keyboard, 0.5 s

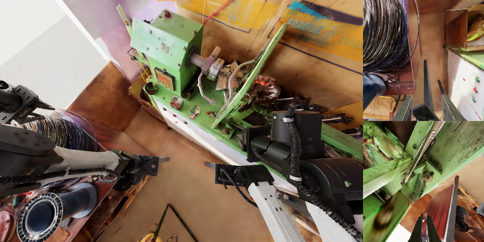R 192 429 66, -14 90 40, 5 41 -91, 6. L -499 365 149, -9 99 9, 61 -1 79, 39. Camera 666, -5 96 29, 100 5 0

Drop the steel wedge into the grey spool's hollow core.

R> a22 r14 s8 i4 q11 x2 L> d14 f1 w60 e8 j1
